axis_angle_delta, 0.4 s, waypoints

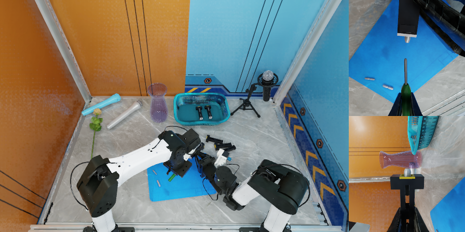R 305 -47 112, 87 49 -9, -7 -6 -100, 16. L 226 36 117, 10 -8 -99, -64 -77 0, 11. Camera -132 55 900, 64 0 -77, 0 -100 1

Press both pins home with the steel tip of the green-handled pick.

right position: 0.1 -0.3 -0.3; rotation: -0.81 0.40 -0.44 1.2; gripper: 0.0
left position: -0.1 0.2 -0.2; rotation: 0.65 0.41 -0.64 0.5; gripper: 0.0
